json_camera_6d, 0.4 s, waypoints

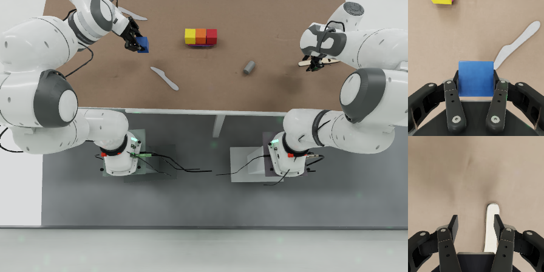R 485 -338 1080, -1 24 97, -19 -95 23, 55. L -275 -408 1014, 39 17 90, 5 98 -20, 51. Camera 1028, 1 -22 -97
{"right": {"position": [0.485, -0.338, 1.080], "rotation": [-0.982, 0.182, -0.056, -0.190, -0.954, 0.231], "gripper": 0.055}, "left": {"position": [-0.275, -0.408, 1.014], "rotation": [0.919, -0.124, -0.375, 0.049, 0.978, -0.205], "gripper": 0.051}}

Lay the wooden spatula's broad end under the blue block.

{"right": {"position": [0.507, -0.325, 1.074], "rotation": [-0.977, 0.207, -0.057, -0.215, -0.953, 0.213], "gripper": 0.055}, "left": {"position": [-0.194, -0.439, 1.008], "rotation": [0.906, -0.118, -0.406, 0.029, 0.976, -0.217], "gripper": 0.010}}
